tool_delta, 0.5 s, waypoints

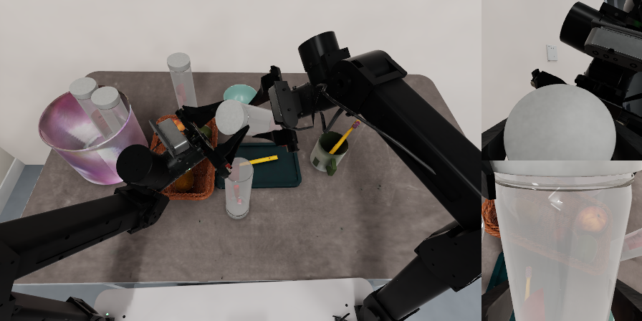R 41 423 363, -71 68 17, -21 -44 87, 61. L -5 373 326, 78 -32 53, 59 9 -80, 66. Camera 700, 2 85 53, 100 -2 0

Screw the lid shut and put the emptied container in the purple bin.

R500500501500500501526 L501501501500500500460
